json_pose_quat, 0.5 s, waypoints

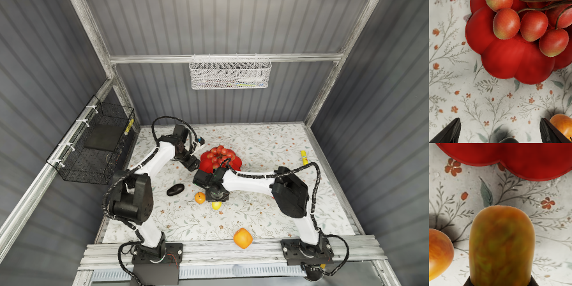R 221 58 40, 20 2 -98, 0 -100 -2, 36. L 367 174 130, 27 -27 -92, -74 -67 -2, 77. Camera -131 68 860, 65 -1 -76, -3 -100 -1
{"right": {"position": [0.221, 0.058, 0.040], "rotation": [0.010, -0.995, 0.002, -0.098], "gripper": 0.036}, "left": {"position": [0.367, 0.174, 0.130], "rotation": [0.069, 0.895, -0.401, 0.183], "gripper": 0.077}}

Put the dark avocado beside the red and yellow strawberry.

{"right": {"position": [0.220, 0.055, 0.038], "rotation": [0.003, -0.996, 0.001, -0.086], "gripper": 0.065}, "left": {"position": [0.368, 0.174, 0.130], "gripper": 0.078}}
